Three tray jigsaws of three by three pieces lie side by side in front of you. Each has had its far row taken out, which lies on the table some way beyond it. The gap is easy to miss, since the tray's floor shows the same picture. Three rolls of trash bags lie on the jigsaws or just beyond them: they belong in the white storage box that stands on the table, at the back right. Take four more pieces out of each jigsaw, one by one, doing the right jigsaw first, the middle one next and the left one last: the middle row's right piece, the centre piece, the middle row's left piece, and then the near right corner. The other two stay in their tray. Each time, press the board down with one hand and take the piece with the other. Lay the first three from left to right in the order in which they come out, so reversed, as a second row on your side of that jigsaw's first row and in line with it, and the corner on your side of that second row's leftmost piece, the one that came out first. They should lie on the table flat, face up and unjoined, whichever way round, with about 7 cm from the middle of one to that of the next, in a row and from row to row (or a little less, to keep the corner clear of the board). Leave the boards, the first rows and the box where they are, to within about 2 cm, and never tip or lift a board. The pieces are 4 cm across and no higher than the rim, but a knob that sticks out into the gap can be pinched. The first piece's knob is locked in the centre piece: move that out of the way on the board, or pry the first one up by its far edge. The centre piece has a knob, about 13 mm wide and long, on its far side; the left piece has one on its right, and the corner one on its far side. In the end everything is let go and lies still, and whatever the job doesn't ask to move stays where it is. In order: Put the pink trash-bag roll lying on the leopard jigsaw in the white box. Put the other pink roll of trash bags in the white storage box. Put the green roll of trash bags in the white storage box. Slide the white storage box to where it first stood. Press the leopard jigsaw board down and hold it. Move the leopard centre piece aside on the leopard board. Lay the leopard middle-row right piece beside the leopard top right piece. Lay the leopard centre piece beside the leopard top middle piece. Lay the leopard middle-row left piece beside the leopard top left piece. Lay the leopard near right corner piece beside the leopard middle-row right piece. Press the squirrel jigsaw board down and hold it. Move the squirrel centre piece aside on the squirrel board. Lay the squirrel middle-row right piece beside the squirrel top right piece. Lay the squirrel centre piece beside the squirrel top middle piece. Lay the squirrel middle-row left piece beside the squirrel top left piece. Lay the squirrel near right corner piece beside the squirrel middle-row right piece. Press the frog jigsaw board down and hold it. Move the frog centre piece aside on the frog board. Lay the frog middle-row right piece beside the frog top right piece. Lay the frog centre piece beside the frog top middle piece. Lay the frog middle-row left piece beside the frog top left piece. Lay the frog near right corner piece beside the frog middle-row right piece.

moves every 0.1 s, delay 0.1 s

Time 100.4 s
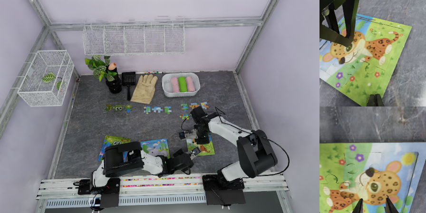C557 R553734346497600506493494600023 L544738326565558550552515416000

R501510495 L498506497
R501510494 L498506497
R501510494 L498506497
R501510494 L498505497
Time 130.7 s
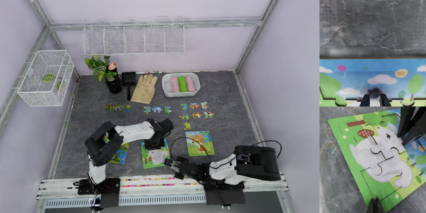C557 R511739315431560541534477591000 L493739336500600499599500513012

R502502500 L499485501
R501502499 L499485501
R501502499 L499485501
R501502499 L499486501
R502502500 L502488502
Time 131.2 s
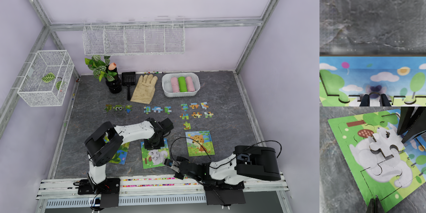C557 R511739315431560541534477591000 L492738336498600498599502513012

R501502499 L504491503502500497490
R501502499 L505495503
R501502499 L503499502
R502502500 L503500502
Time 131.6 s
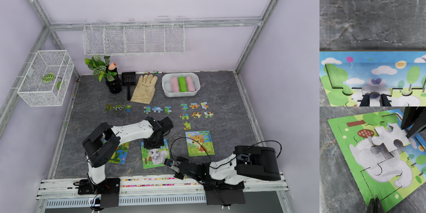C557 R511739315431560541534477591000 L492736336499600499599501513012

R502502500 L503501502
R501502499 L503501502
R501502499 L502501501
R501502499 L502501501
R502502500
R501502499
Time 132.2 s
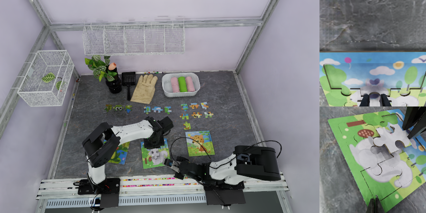C557 R511739315431560541534477591000 L493735336500600500599500513012

R502502499
R501502499
R502502500
R502502500 L501499499499508501490
R501502499 L502498499499516501490
